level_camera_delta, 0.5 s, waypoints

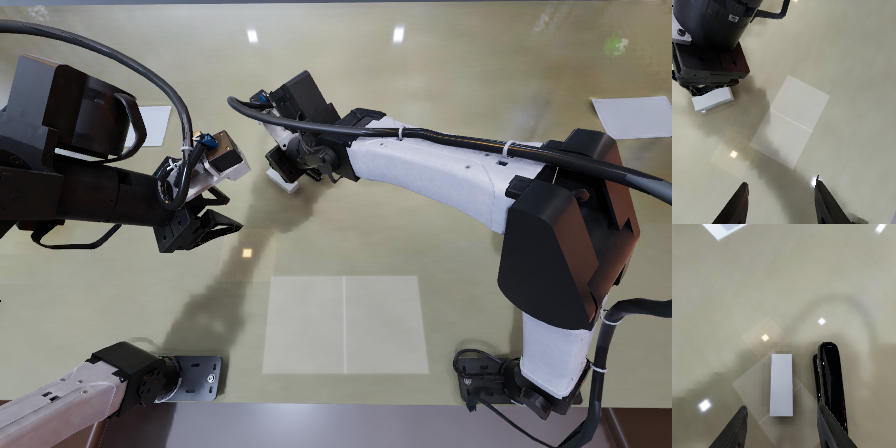R -114 454 348, -53 71 45, 65 1 76, 47. L -162 355 173, 49 83 25, 47 -1 -88, 45. Camera 570, -1 92 40, 100 1 0

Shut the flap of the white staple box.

R501504499499500499501 L500500500500500500501
